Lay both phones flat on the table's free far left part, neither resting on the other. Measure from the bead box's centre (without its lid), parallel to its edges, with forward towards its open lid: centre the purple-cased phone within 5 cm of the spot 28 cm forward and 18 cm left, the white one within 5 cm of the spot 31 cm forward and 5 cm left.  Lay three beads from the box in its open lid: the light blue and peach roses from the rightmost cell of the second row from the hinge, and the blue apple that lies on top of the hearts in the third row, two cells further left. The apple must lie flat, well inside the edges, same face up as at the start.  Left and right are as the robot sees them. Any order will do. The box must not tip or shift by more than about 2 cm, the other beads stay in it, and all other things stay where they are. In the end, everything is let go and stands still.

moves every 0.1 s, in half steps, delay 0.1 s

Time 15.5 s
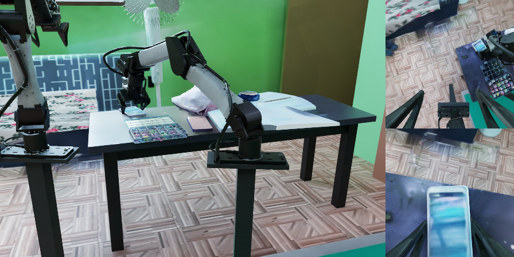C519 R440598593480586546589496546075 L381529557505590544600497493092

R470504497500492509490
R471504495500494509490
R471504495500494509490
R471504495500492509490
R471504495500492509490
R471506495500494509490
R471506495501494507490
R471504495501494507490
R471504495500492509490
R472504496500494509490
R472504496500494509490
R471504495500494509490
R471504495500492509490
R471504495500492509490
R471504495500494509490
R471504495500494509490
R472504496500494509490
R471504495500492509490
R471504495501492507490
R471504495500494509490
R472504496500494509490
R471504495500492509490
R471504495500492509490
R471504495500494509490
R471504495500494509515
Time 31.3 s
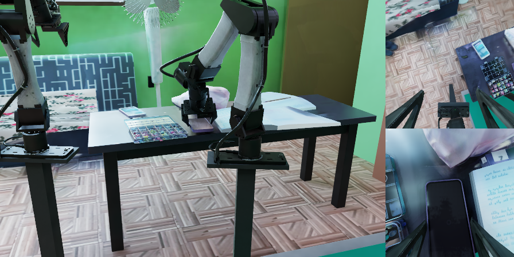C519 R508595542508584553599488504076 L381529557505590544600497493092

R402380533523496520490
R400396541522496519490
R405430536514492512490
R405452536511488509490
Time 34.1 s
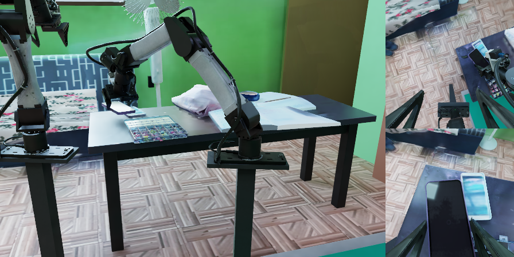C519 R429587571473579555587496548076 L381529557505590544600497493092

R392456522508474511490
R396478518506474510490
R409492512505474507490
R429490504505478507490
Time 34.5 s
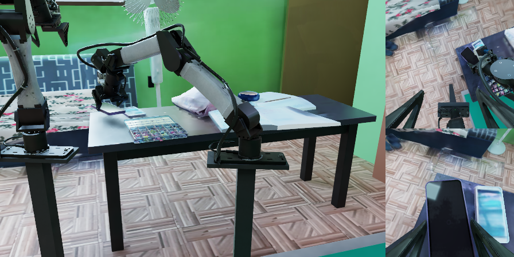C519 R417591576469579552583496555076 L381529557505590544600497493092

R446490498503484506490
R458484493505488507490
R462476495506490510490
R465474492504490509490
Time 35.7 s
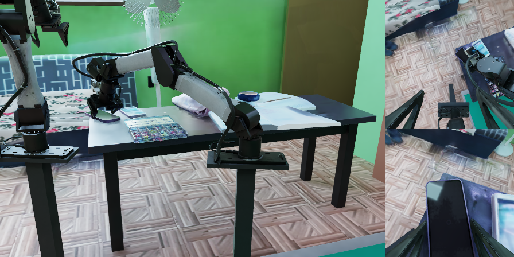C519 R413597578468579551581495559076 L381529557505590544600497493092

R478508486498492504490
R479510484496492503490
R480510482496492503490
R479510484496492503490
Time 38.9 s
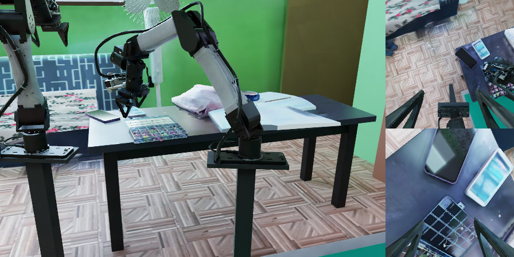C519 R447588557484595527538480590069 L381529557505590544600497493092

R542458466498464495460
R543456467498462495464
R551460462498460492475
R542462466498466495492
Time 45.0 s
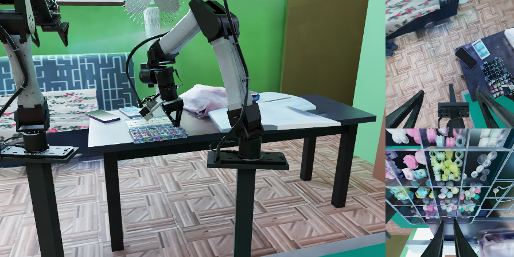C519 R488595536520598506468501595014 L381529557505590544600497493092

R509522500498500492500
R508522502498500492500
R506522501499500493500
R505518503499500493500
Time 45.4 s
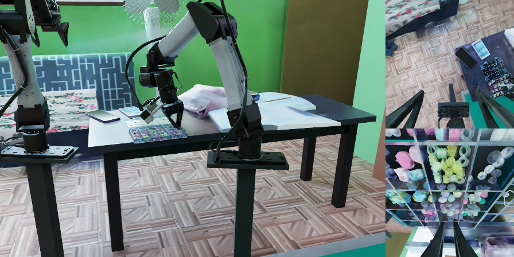C519 R489597536522597504468503595014 L381529557505590544600497493092

R505514503
R504512502
R502510501
R502508501
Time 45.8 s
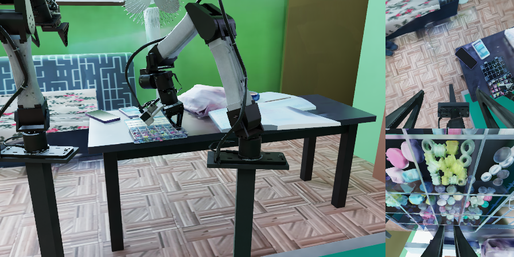C519 R489598536523597504468503595014 L381529557505590544600497493092

R502508501
R502508501
R502508501
R502508501
R502508501
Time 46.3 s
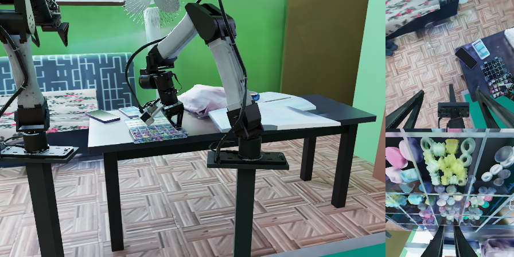C519 R489598536524597504468503595014 L381529557505590544600497493092

R502506501
R502506501
R502506501
R502506501
R502506501
R502506501
R502508501
R502512501
R502512501
R502510501
R502510501
R502510501
R502510501
R502510501
R502510501
R502510501
R502512501
R502512501
R502508501
R502504501
R502506501501500498495
R502506501501500498495
R501506498498500499495
R502506496498500499495
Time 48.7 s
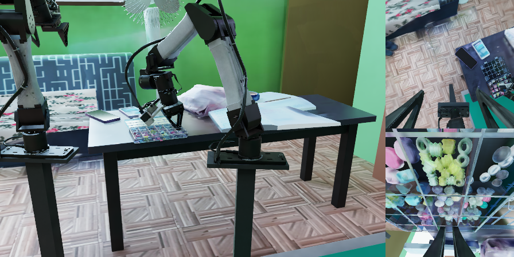C519 R489598536524597505468503595010 L381529557505590544600497493092

R502506496498500499495
R502506496498500499495
R502506496498500499507
R502506496
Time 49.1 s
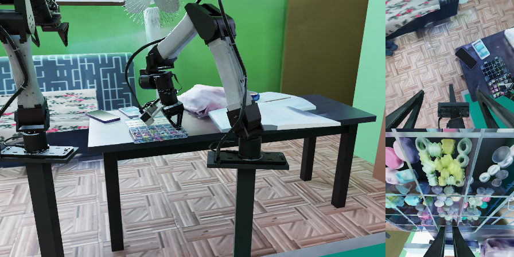C519 R489598536524597505468503595010 L381529557505590544600497493092

R502506496
R502504496
R502506496
R502506496
R502506496
R502506496
R501500498
R498494499501500503500
R497486501
R496478500503500506500
R494464499506502510500
R491452500507502513500
R481434505507500516500
R472418514506500515500
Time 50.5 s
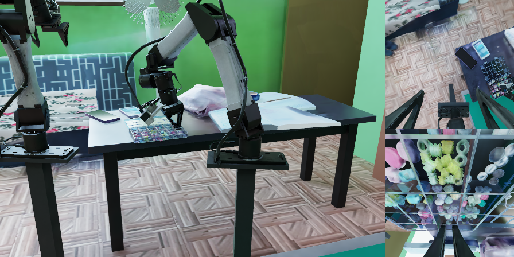C519 R490596536523597506468502595010 L381529557505590544600497493092

R443426533505500519500
R418440553508500523500
R409464553504500523500
R440482531498500515500
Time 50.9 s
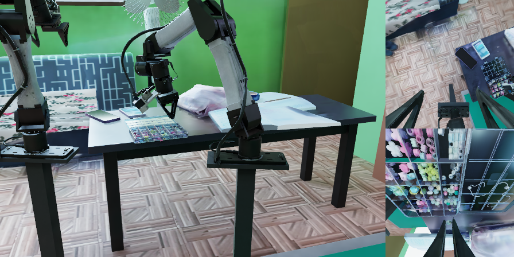C519 R481589543517598509468497595010 L381529557505590544600497493092

R439484528498500515500
R430476537499500518500
R412474547500500521500
R434478532498500517500
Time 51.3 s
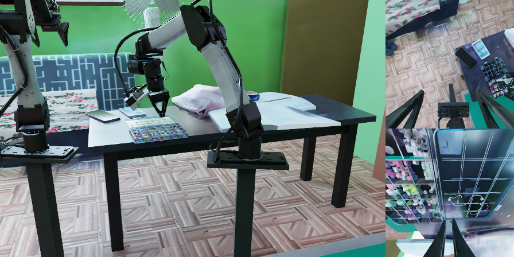C519 R472589549513599508469497595010 L381529557505590544600497493092

R433478530498500517500
R426474535498498517500
R411474545500498521500
R432478531499498518500
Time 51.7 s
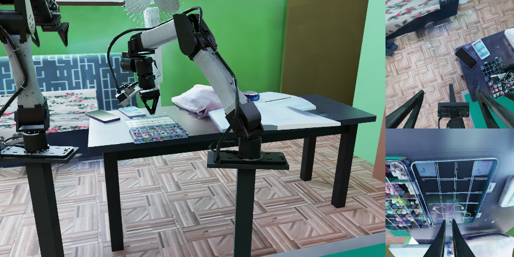C519 R462589556509599507469496595010 L381529557505590544600497493092

R440492522498498515500
R446500518496498511500
R446506518496498511500
R461512508495498509500
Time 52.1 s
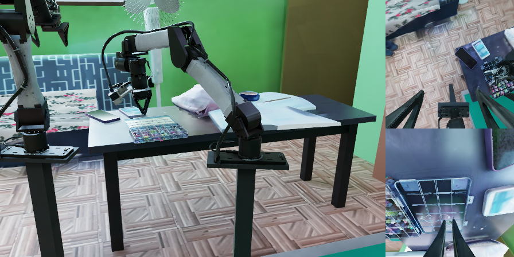C519 R455592561506600505469497595010 L381529557505590544600497493092

R472510501496498507500
R480502496496498507500
R481492497498498508500
R482492495499498506500
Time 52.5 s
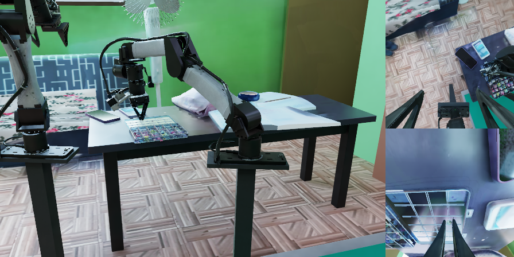C519 R454597561507600502469500595010 L381529557505590544600497493092

R481492497499498506500
R481496497499498506500
R484498496499498506500
R485504494
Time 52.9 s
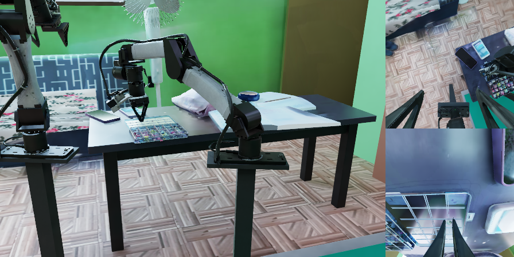C519 R454598562507600502469500595010 L381529557505590544600497493092

R486504492
R489504491
R489502491
R489502491
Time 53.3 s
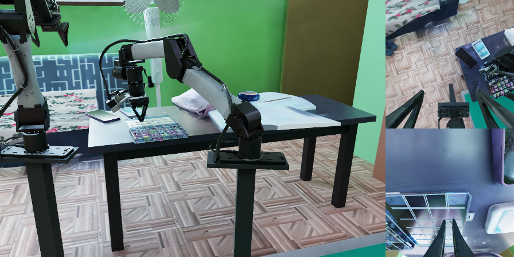C519 R454598562507600502469500595010 L381529557505590544600497493092

R489502491
R487502491
R489502491
R489502491
R489502491
R489502491496498503516
R489502491496498503516
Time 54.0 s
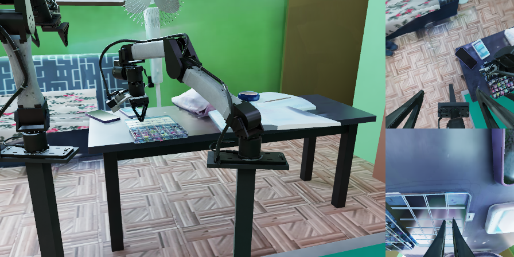C519 R454598562507600502469500595015 L381529557505590544600497493092

R486502492497498505510
R487500495
R488500493
R488500493
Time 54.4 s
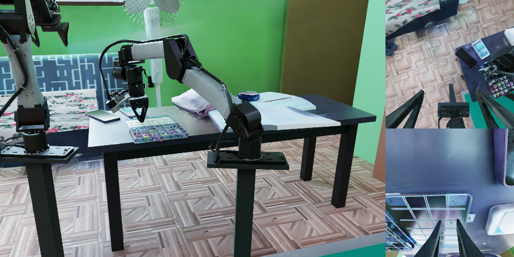C519 R454598562507600502469500595025 L381529557505590544600497493092

R487492495
R487482495501498507500
R483466498503498511500
R488450493503498511500
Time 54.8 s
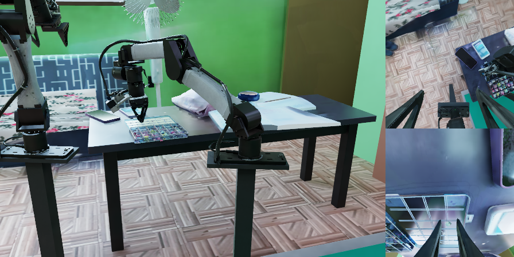C519 R453598562507600502469500595025 L381529557505590544600497493092

R495428488503498511500
R504406484504498514500
R525404471505498519495
R545408461506498526495
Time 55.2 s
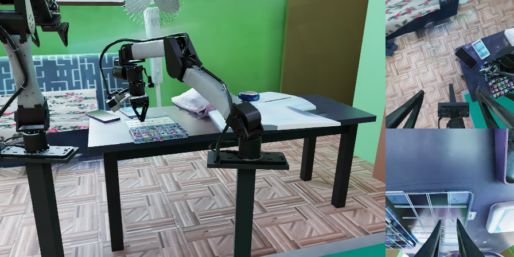C519 R455596559507600502469500595024 L381529557505590544600497493092

R557418451505498528494
R544434465504498523494
R547448464502498522494
R550460459502496522500
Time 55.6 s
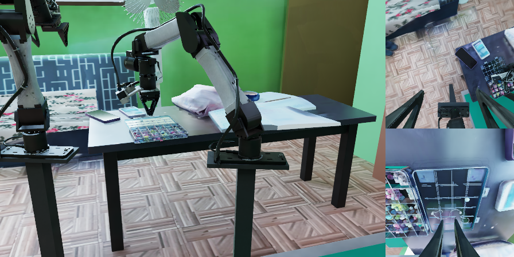C519 R464590553498600505469495595015 L381529557505590544600497493092

R565458449501496523500
R543450467504496523500
R542450466503496524500
R545458461504496525500
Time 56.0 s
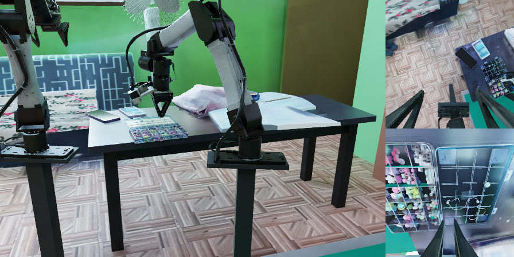C519 R475589547491600505469493595015 L381529557505590544600497493092

R559462450503496524500
R541458463504494523500
R532466472502494522500
R526478473501494519500
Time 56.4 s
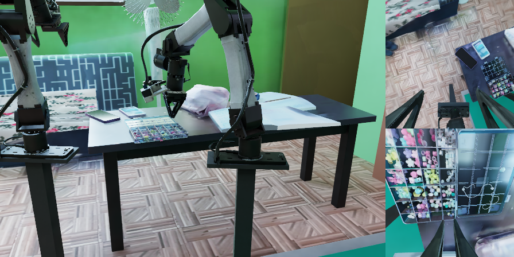C519 R484588541485599504470491595015 L381529557505590544600497493092

R527484472500496516500
R520480477502496517500
R511476483502496517500
R503482490502496513500
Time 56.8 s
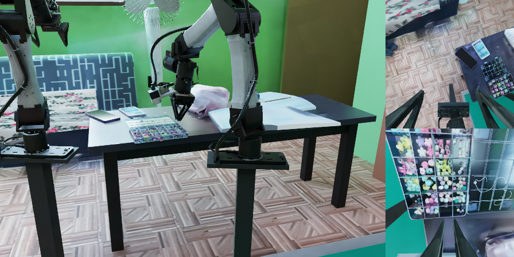C519 R490590536482598502470493595015 L381529557505590544600497493092

R493486496501496510500
R490490497500496509500
R492494498498498508500
R492500498496498507500
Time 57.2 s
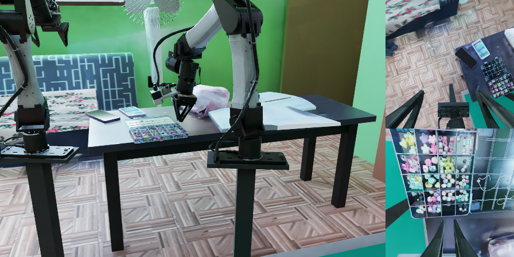C519 R491590536481598502469493595015 L381529557505590544600497493092

R492506498495498504500
R492502498497498505500
R492494498499498506500
R492488498501498507500
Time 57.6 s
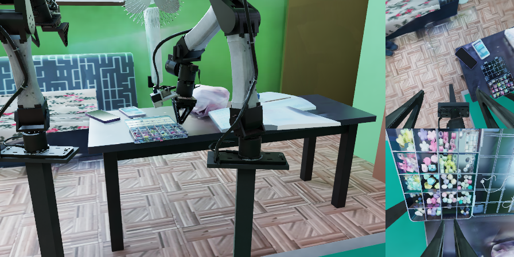C519 R491592536483598500469495595015 L381529557505590544600497493092

R492488498501498507500
R492488498501498507500
R492488498501498507500
R492488498501498507500
R492488498501498507500
R494488499501498507500
R496490500502500505500
R497490501
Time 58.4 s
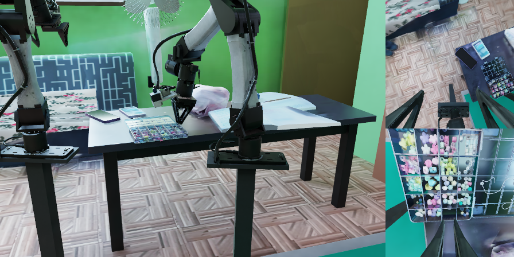C519 R490592536481598499468495595014 L381529557505590544600497493092

R499490502
R499488502
R499488502
R499490502
R499490502
R499490502
R499488502
R499488502
R499490502
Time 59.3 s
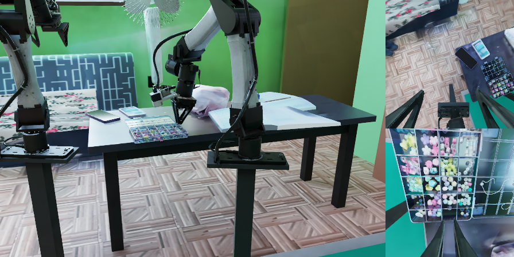C519 R490592536480598499468494595014 L381529557505590544600497493092

R499494502
R499494502
R499494502
R499494502
R499494502
R499494502
R497500501499500502500
R494506499496500503500
R492512498
R492514498496500503500
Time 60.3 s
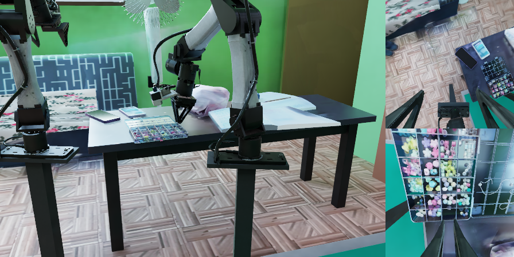C519 R489591536479598499468494595014 L381529557505590544600497493092

R495520497493500501500
R497526494491500500500
R497528494490500497500
R499530493490500497500
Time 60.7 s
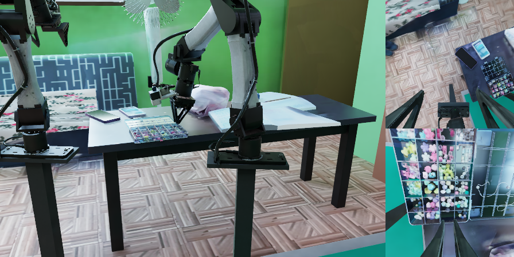C519 R488592536477597499468494595014 L381529557505590544600497493092

R499532493490500497500
R498528495490500497500
R501530494491500495500
R500532496491500495500
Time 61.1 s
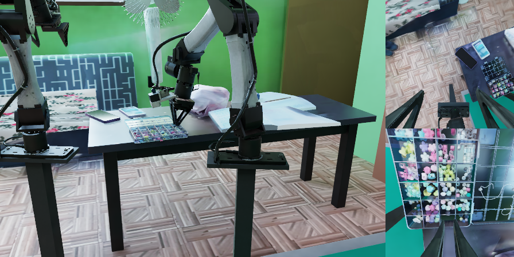C519 R488594536477597496468496595014 L381529557505590544600497493092

R499530497493500496500
R500532496491500495500
R500526496493500496500
R500524496493500496500
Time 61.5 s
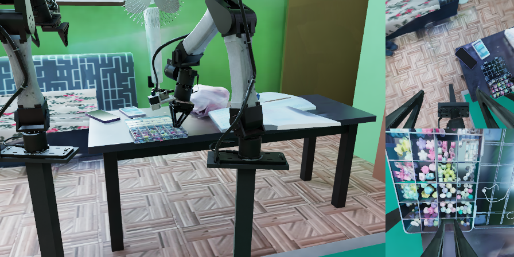C519 R487596536478597495468498595014 L381529557505590544600497493092

R500520496495500497500
R500518496495500497500
R500518496495500497500
R503518495495500497500
R503518495495500497500
R503518495495500497500
R503518495495500497500
R503518495495500497500
